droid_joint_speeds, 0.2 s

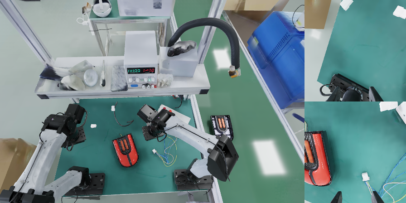R joints 47 82 65 -60 -3 31, 188 -62 140, 10 20 -98, 30 -94 -16, 40. L joints -10 62 62 -87 -17 -32, 158 301 186, 9 28 -96, 38 -90 -23, 39. Camera -111 -50 945, 53 -3 -85, -5 -100 1

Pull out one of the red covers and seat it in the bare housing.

[0.41, 0.26, 0.11, 0.20, 0.04, 0.31, 0.58, 0.50, -0.16, -0.07, 0.09, 0.00, 0.48, 0.58]
